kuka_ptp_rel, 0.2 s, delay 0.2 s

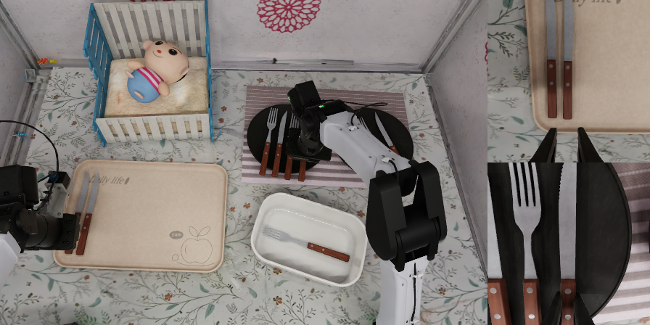R joints 18 126 98 -52 7 29, 446 -178 37, 22 -5 -97, -19 -98 1, 13. L joints 13 70 46 -53 4 14, 229 343 91, 24 -1 -97, -4 -100 0, 22. Camera 5 0 858, 45 -3 -89, -1 -100 3

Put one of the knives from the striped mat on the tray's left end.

R: PTP_REL {A1 0.05, A2 -1.73, A3 3.14, A4 -2.66, A5 -2.07, A6 1.25}
R: GRIP(0.0)
L: PTP_REL {A1 -0.74, A2 -0.38, A3 -0.56, A4 3.57, A5 3.56, A6 -4.72}
L: GRIP(28.3)
